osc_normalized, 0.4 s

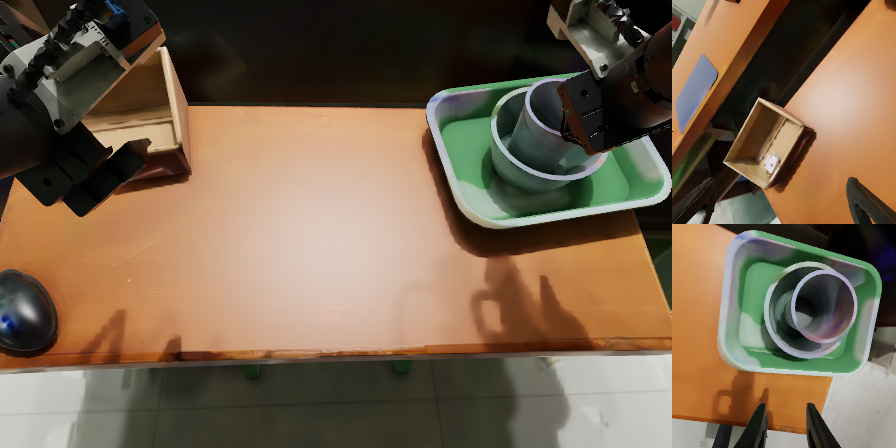R 343 -261 205, 38 -9 -92, 29 -93 21, 29. L 327 175 263, 76 -15 -64, -58 -61 -54, 92. Camera 59 -2 562, 45 -4 -89, -3 -100 3

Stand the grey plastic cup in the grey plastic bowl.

[0.000, 0.005, -0.001, -0.003, 0.004, 0.004, 0.36, 0.000, 0.000, 0.000, 0.000, 0.000, 0.000, -1.00]
